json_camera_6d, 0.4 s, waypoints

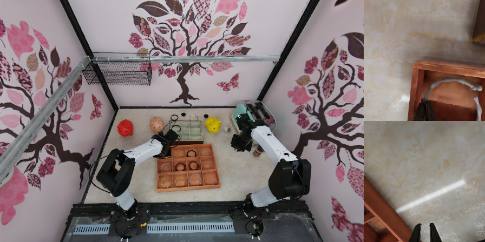R 315 162 842, -2 57 82, 90 37 -24, 12. L -132 198 907, -22 33 92, 97 -3 24, 4. Camera 883, 0 -64 -77
{"right": {"position": [0.315, 0.162, 0.842], "rotation": [0.444, -0.730, 0.520, 0.896, 0.371, -0.244], "gripper": 0.012}, "left": {"position": [-0.132, 0.198, 0.907], "rotation": [-0.103, -0.945, 0.311, 0.971, -0.027, 0.239], "gripper": 0.004}}

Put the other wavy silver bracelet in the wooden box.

{"right": {"position": [0.315, 0.162, 0.842], "rotation": [0.444, -0.730, 0.520, 0.896, 0.372, -0.244], "gripper": 0.012}, "left": {"position": [-0.130, 0.209, 0.923], "rotation": [-0.105, -0.947, 0.302, 0.972, -0.032, 0.234], "gripper": 0.000}}
